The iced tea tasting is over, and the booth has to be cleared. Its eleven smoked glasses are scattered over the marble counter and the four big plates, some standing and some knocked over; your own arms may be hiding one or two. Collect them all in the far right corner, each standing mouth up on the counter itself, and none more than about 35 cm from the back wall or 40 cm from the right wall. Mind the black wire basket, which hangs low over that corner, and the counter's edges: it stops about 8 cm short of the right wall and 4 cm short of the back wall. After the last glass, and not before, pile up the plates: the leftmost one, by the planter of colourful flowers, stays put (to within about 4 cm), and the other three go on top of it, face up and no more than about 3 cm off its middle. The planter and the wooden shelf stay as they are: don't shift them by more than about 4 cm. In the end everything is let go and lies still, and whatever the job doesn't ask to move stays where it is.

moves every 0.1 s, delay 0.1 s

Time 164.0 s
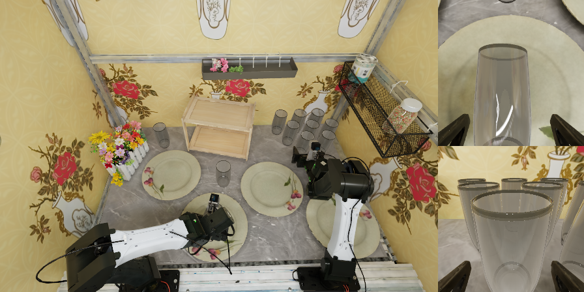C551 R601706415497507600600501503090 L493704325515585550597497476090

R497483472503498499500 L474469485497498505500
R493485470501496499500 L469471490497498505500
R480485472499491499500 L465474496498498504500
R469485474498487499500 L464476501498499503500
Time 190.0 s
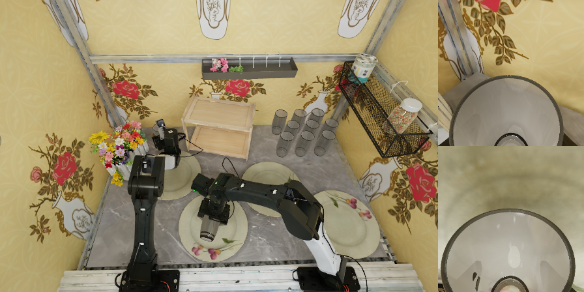C551 R491715330481597487596516477066 L423700439449520583585502552066

R500485500 L500491500
R500472501 L500483500
R504466504501500500490 L500477500
R506463507502499502490 L500470499
R506472506502499502490 L500471499
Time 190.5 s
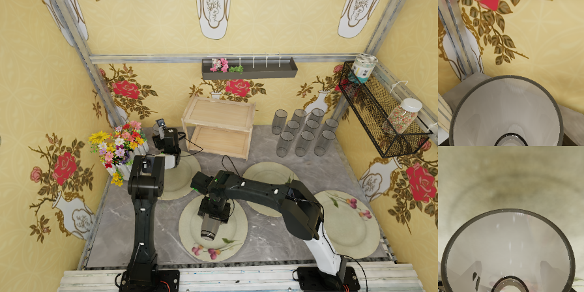C551 R492711330484598488596513477066 L424700440449522583585503552066

R504475503502499503490 L500471499
R500475505502500504490 L500472500504500500490
R497475505503500506490 L500472500505500500490
R496474505503500506490 L500472500505500500490
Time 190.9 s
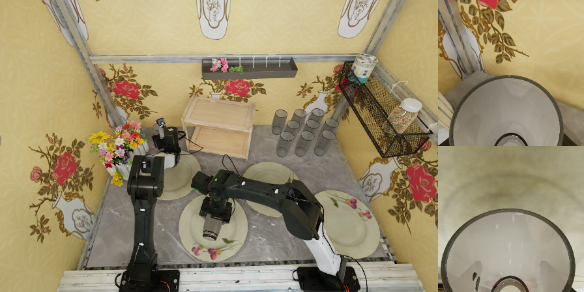C551 R494712329487598487597510477066 L424700439448524582585504552066

R495474505503500506490 L500471500505500500490
R496476505502500506490 L500472500506500500490
R496482504502500505490 L500473501507500500490
R498492502 L500477501507499499490
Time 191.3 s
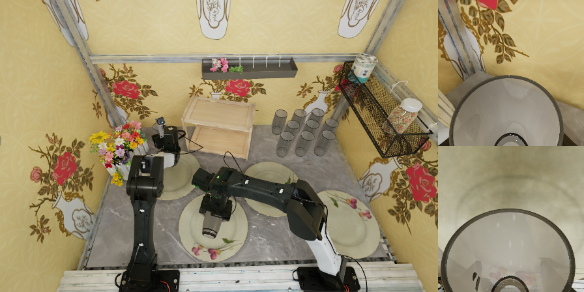C551 R493705331482598490596515477066 L424697439449524582585505552066

L500485501505499499490
R499504499 L499492501504499499490
R499504499 L500496501503499500490
R499504499 L499497501
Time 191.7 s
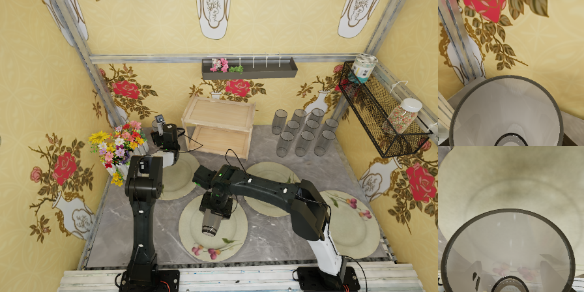C551 R493704331481598490596516477066 L424693439449522583585503552066

R499504499
R499504499
R499504499 L500502500
R499504499 L500503500
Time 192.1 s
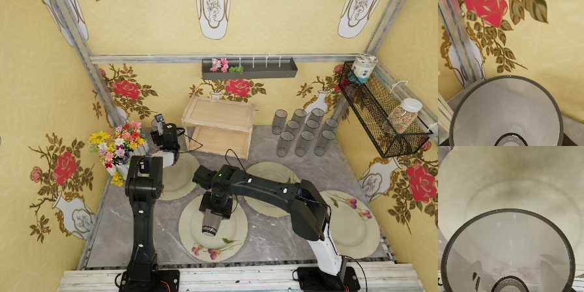C551 R493704331481598490596516477066 L423692439448520583585502553066

R500504499 L500503500
R500504499 L501503500
R500504499 L501503500
R501504499 L501503501
R513501508502500498490 L506498494499502499490
R526499516505500497490 L511493487499503498490
R537497523508500495490 L515488481498504498490
